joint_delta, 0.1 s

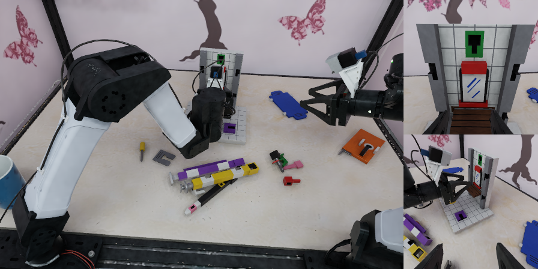R joints -15 74 43 -16 -64 -44, 319 -234 193, 52 79 -31, 84 -55 0, 59. L joints -48 128 62 66 -45 -1, 439 -14 125, 100 -7 0, -7 -100 0, 48. Camera -193 5 543, 72 2 -69, 5 -100 3

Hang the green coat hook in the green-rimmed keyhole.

R500500500500500500501 L500498496503510501500
